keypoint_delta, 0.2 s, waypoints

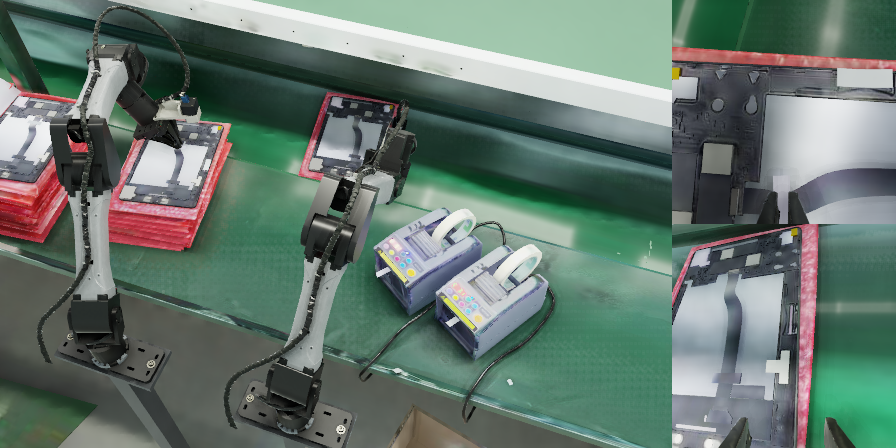R 85 1157 1006, -4 61 79, 95 26 -15, 43. L -365 1089 1009, 47 88 -6, -8 -3 -100, 8. Camera 1203, -1 81 59, 100 1 0

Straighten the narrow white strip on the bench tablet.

R501499500495499500503501500 L500500500499500488501500512
